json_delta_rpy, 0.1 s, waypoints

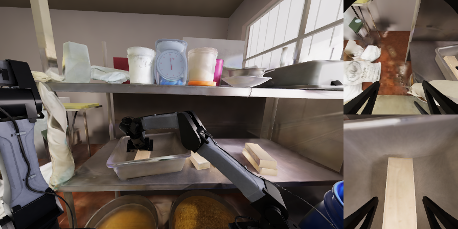R 393 136 89, 66 1 -75, 4 -100 2, 92. L 273 589 312, 83 0 -56, 1 -100 1, 92. Camera -249 -4 424, 98 -5 -19, -5 -100 2

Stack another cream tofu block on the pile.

{"right": {"position": {"x": 0.7, "y": -0.5, "z": 3.0}, "rotation": {"roll": 0.2, "pitch": -0.3, "yaw": -0.1}, "grip": 1.00}, "left": {"position": {"x": 0.0, "y": -0.1, "z": 0.2}}}
